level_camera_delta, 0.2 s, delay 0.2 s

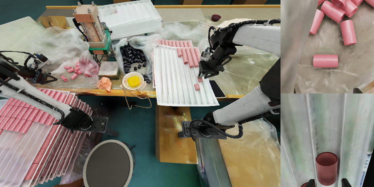R 342 465 343, 0 100 -4, 100 0 -5, 31. L -560 480 375, 29 86 42, 79 3 -62, 67. Camera 555, -2 89 46, 100 3 0

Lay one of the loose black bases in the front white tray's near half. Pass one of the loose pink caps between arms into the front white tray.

R499463500503497500499 L503509498496500498501
